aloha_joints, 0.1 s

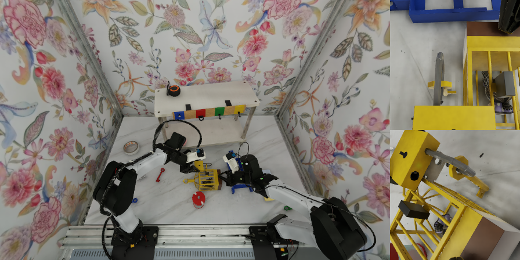R joints 27 71 28 -1 -30 18, 242 -87 93, 33 73 -60, 49 -68 -55, 0. L joints -29 99 64 -28 38 48, 291 28 106, 2 -71 -71, -100 -4 2, 54. Camera -110 31 878, 64 1 -77, 0 -100 -1
[-0.508, 1.723, 1.114, -0.496, 0.663, 0.844, 0.59, 0.466, 1.238, 0.497, -0.024, -0.518, 0.308, 0.00]

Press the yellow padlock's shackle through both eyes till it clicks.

[-0.499, 1.703, 1.103, -0.508, 0.669, 0.858, 0.15, 0.465, 1.246, 0.490, -0.054, -0.503, 0.303, 0.00]
